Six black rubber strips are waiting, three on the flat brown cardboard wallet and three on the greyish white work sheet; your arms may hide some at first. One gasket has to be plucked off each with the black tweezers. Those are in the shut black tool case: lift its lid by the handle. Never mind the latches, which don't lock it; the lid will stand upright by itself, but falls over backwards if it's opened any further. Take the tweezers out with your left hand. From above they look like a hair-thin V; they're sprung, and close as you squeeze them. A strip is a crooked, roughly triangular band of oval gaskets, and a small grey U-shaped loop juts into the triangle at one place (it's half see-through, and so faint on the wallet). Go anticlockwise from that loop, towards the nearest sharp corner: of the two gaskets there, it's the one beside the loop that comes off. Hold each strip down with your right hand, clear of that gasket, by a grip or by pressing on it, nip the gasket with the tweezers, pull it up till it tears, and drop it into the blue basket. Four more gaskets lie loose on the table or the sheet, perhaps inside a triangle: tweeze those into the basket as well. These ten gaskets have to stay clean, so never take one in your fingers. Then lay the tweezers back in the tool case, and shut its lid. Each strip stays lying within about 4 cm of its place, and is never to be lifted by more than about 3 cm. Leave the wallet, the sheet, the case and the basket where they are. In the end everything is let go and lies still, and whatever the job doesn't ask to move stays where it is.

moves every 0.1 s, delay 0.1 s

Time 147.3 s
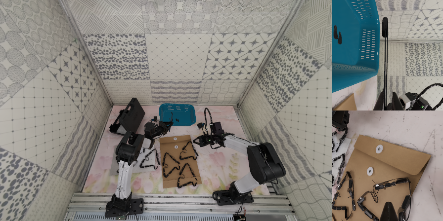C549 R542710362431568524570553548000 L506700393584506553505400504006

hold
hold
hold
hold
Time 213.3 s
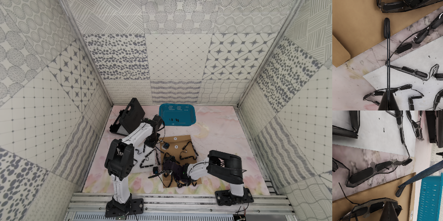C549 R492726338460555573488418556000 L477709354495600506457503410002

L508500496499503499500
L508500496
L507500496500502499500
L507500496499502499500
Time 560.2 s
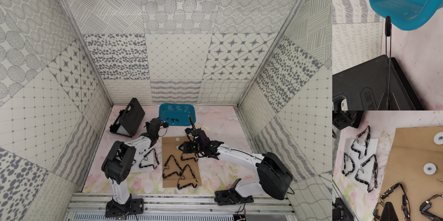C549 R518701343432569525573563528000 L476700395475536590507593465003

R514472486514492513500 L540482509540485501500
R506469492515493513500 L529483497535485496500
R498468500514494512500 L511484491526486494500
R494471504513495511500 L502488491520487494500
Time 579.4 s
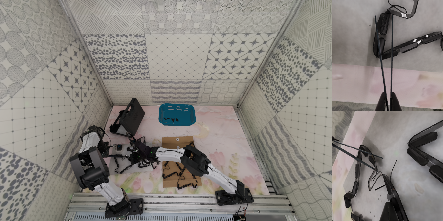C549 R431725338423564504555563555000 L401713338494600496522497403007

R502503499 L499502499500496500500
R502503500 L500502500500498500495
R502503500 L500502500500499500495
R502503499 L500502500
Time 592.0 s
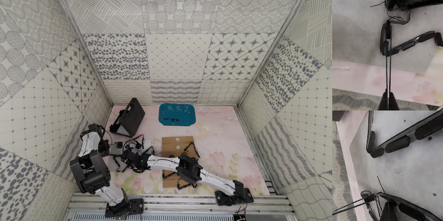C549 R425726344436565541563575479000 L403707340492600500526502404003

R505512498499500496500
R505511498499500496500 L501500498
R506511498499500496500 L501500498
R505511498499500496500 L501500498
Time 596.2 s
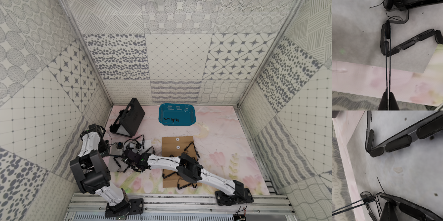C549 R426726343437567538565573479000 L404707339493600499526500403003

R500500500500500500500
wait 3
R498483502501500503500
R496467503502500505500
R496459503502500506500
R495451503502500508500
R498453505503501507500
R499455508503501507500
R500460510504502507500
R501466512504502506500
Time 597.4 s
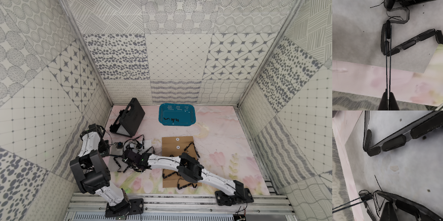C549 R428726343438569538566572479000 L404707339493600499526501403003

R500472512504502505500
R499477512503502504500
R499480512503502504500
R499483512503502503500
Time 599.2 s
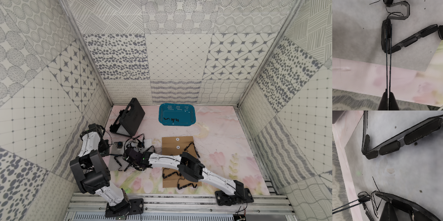C549 R430726346439569540567571479000 L403707340492600501526503403003

R494486499501500504500 L502500498
R493486498501499505500 L502500498
R492487498501499505500 L502500498
R492487498500499505500 L502500498
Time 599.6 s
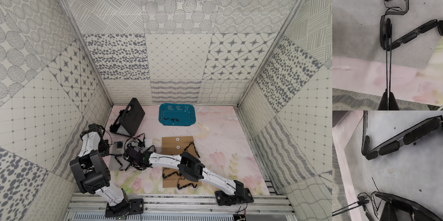C549 R430726346440569540567571478000 L403707340492600500526503403003

R492487498501499505500 L502500498
R492487498500499505500 L502500498
R492488498500499505500
R493489498500499504500
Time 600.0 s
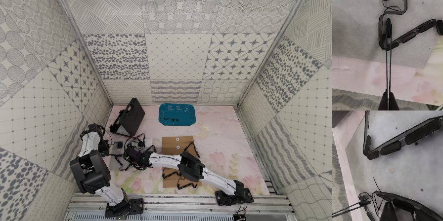C549 R430725346439568541566572479000 L403707339492600499526502403003

R494492498500499503500
R496495498
R497496499
R497496499
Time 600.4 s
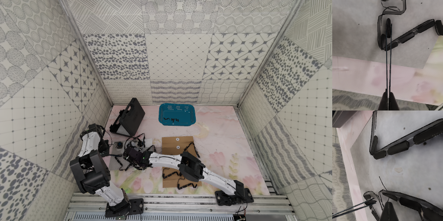C549 R429724346438567541565573479000 L403707339492600499526501403003

R498497499
R499498500
hold
R501502500
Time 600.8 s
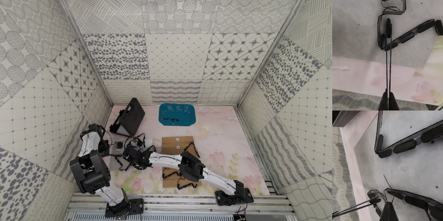C549 R428722346437566540564574479000 L403707339492600499526501403003

R501502499
R501502499
R501502500
R501502500
R501502500
R501502500
R501502500
R499482501501500503500 L500489502504500501500
R497462501502500506500 L499479503507500503500
R496441502503501509500 L499465503512500506500
R497429502504501511500 L499457503515500507500
R509445506503500506500 L496451511520501511500
R521466509502499499500 L493449519523501514500
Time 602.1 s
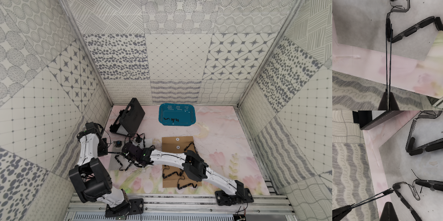C549 R427701347430557543555581482000 L403695339485598514525517405003

R535494509501496490500 L489448530526501518500
R544514510501494484500 L486445539528501521500
R552524508500492481500 L485442544530500523500
R554523504500490480500 L484438547533499523500
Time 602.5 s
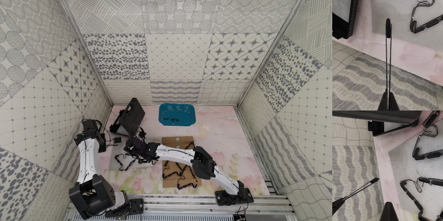C549 R439697350434562541562577484000 L403681346471588537517543411003

R555517498500488482500 L487432549535497522500
R556512495500486483500 L490429549537497522500
R561511491500484484500 L496429550538496520500
R565511490500483484500 L500429550540496518500
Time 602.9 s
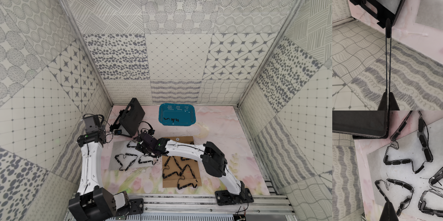C549 R456698350440573535575566490000 L403665358457567561504569428003

R570512488500482485500 L507434552541496515500
R572511486500481486500 L512438554542495512500
R574510485501480488500 L521448557541496508500
R574508484501479490500 L527456559540496505500
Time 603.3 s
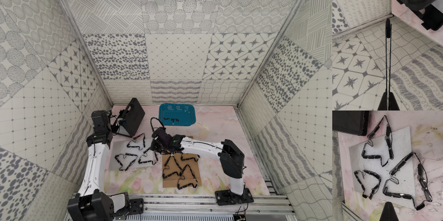C549 R480697347445579527582557501000 L411652372453539579494588453003

R573507485502479493500 L536472558538498501500
R571507486503480495500 L543481553536499498500
R565508488504482497500 L547490545534500495500
R560508489505484498500 L549493540532500493500
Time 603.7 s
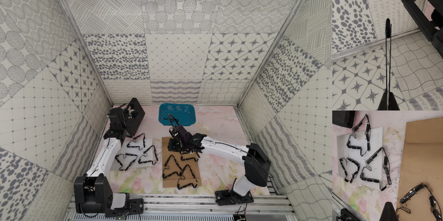C549 R504695345445580523583553515000 L428654389458519589491596475003

R553508491506486498500 L549501533529501491500
R550509492506488499500 L550508528526501490500
R546509494506490499500 L549515521523502490500
R545510495506492499500 L549519517520503490500
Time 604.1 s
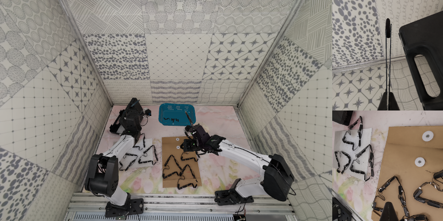C549 R522693345442577526581552525000 L447664398465508593495599489003

R542510496506494499500 L548524512518504489500
R541511496506495499500 L548526509517504489500
R541512497506497499500 L548530504515505489500
R541513497506498498500 L548533501513505489500
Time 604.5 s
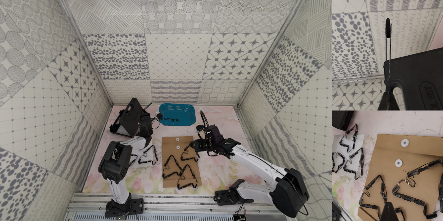C549 R537692347442573535581550529000 L465679402474505597499600495003

R540513497506499498500 L546535497512505489500
R539514497506500497500 L544536496511506489500
R532515497504501497500 L535531494510505490500
R526515496502500497500 L527524494510504491500
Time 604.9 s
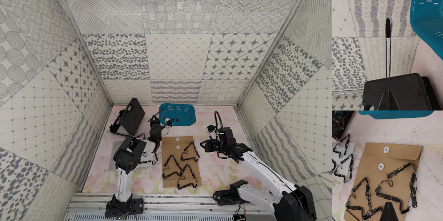C549 R552692348446570546584546529000 L481695400484505599502600495003

R516519495498499498500 L517512496509502491500
R511524494495499498500 L511507497509500492500
R504523493494497498500 L505499499508499493500
R501519493494497499500 L502495500508499493500
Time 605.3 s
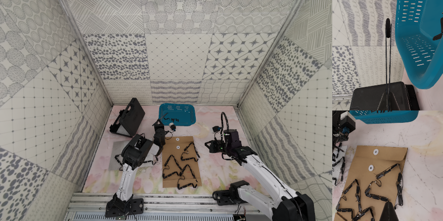C549 R557694348449571549586544527000 L486702399488504599504600496003

R499515494495497500500 L499492500508498493500
R499514494495497500500 L499491500507498494500
R498515494495497500500 L499493500507498494500
R499515494495498500500 L499494500506498495500
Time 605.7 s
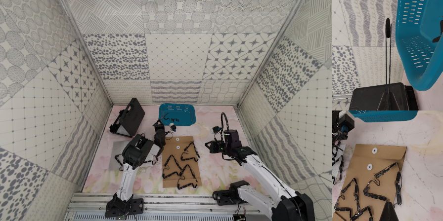C549 R557694348448571548586543528000 L486701399488503599506600498003

R499513495495498500500 L499494500506498495500
R499507497497499500500 L499494500505499496500
R499502499 L500492501504499497500
L500493501503500498500
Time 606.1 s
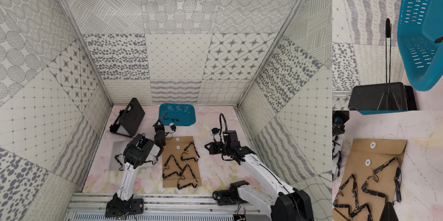C549 R556698347448573544585545528000 L486701399486500599510600502003

L500496501
hold
hold
hold
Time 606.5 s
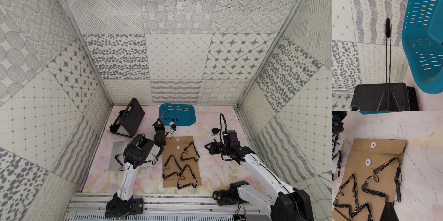C549 R556698347448573544585545528000 L486699399486498599511599504003

L501502500
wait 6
L500502500499500501514
L500502500499500501506
hold
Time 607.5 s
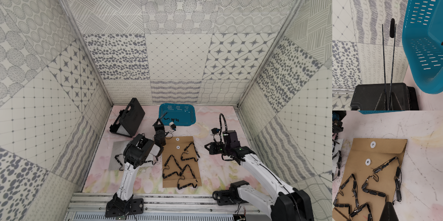C549 R556698347448573544585545528000 L486700399486498599511599503012

hold
hold
hold
hold
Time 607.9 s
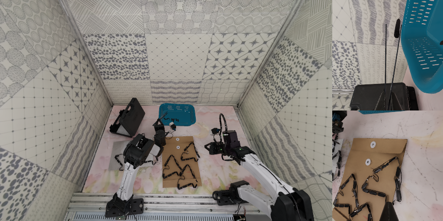C549 R556698347448573544585545528000 L486700399486499599510599503007

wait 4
L500492500499500496500
L500483500497500491500
L500482500492501484500
L500476500489502478500
L500476500486502473500
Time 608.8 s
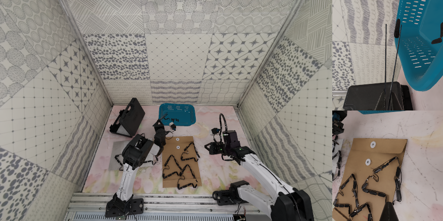C549 R556698347448573544585545527000 L486699398487508599518598494007

L501484500482503471500
L500493499478503470500
L498499498476503470500
L498500496476503471500
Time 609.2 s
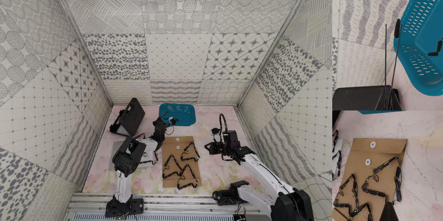C549 R556698347448573544585545527000 L487694400494528596542588477007

L500498494476503472500
L501505493478503476500
L502510493481502480500
L501507493487501486500
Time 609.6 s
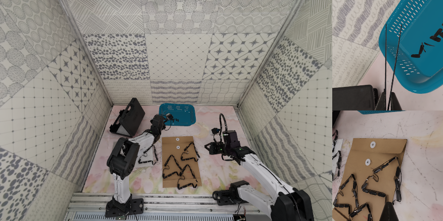C549 R557698347448573544585545527000 L486697400504548587558570459007

L501501494492501491500
L500495497497500494500
L499490500500500495500
L498487502501499496500
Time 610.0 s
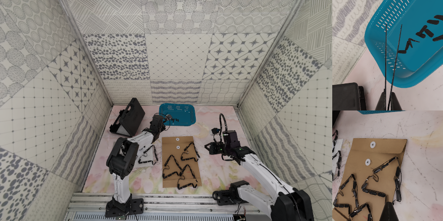C549 R557698347448573544585545527000 L487700398507555583561564453007

L498487502501499496500
L498486502502499497500
L499487502502499498500
L499489501
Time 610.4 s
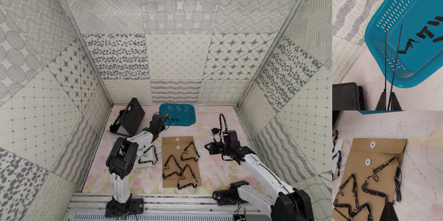C549 R557698347448573544585545527000 L486699398507555583563562453007

L500492501
L500495500
hold
hold
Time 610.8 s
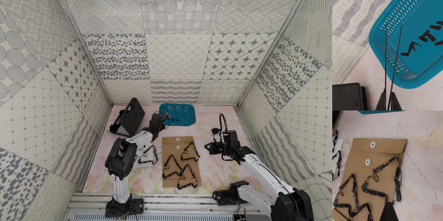C549 R557698347448573544585545527000 L486697398508554584564562454007

hold
L500478498503501496500
L501456497506503492500
L495432497509505487500
L491419498510506483500
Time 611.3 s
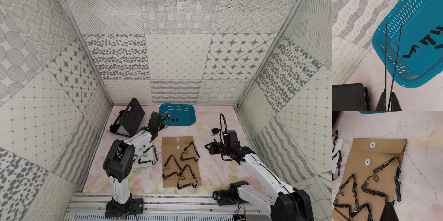C549 R557698347448573544585545527000 L486687397512550586566560456007

L480421501509506483500
L474430503507506484500
L465444505505506487500
L460453507503505489500
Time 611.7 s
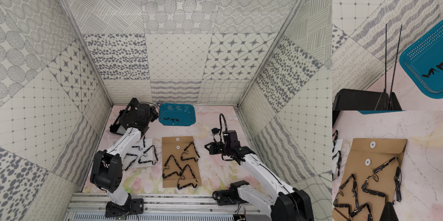C549 R557698347448573544585545527000 L474657400521534592576554463007

L454465510502504491500
L450472513501503492500
L445485515500501494500
L441494518499500495500
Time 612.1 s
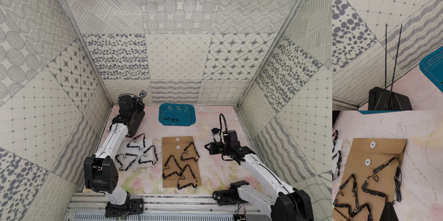C549 R557698347448573544585545527000 L454642404521526594581549469007

L437510521496499496500
L434523523494498496500
L435539522490497496500
L436547521489496495500
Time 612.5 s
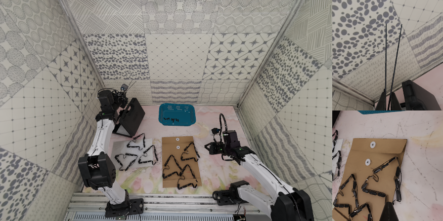C549 R557698347448573544585545527000 L428639409514524596585546476007

L442559519486496494500
L446569518484495493500
L457583515481495490500
L466592513479495489500
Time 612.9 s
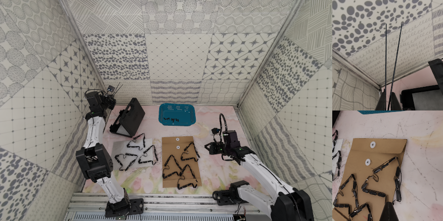C549 R557698347448573544585545527000 L408653414507534594590539479007

L482599509477496487500
L493602506475497487500
L507602500474498487500
L516602496473498488500
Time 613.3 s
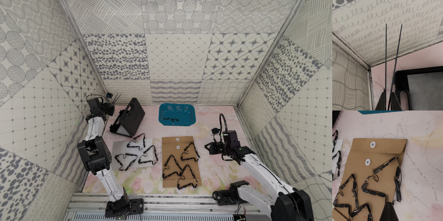C549 R557698347448573544585545527000 L403678416508553584594524476007

L527600490473498489500
L537601486472499490500
L534597484474500491500
L525594483476500493500
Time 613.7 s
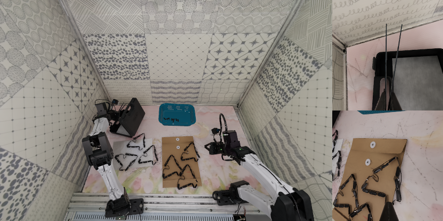C549 R557698347448573544585545527000 L411699415513568572596510474007

L512581483480499495500
L506569484483499496500
L505555486487499497500
L505547488489500497500
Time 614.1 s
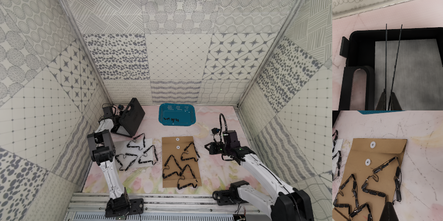C549 R557698347448573544585545527000 L413712413515576563596503473007

L505541489490500498500
L505538489491500498500
L505536489491500498500
L505534490492500499500
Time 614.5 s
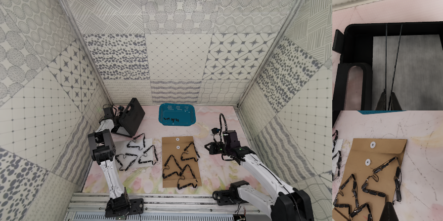C549 R557698347448573544585545527000 L413714413515576563596502474007

L505534490492500499523
L504534490492500499523
L503531490492500499513
L502522492494500499500
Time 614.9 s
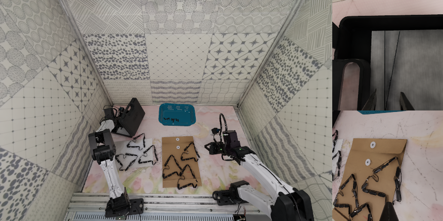C549 R557698347448573544585545527000 L414720411516579559597500474030

L502509496
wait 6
L500484501503501501500
L499467504506501502500
L496450505511501502500
L492432508516502503500
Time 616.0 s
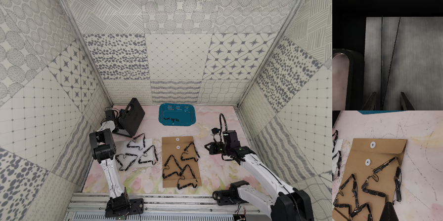C549 R557698347448573544585545527000 L414722410516581557597499474030

L481411512526506503500
L473398514533510502500
L470391512538514505500
L473389509540517509500
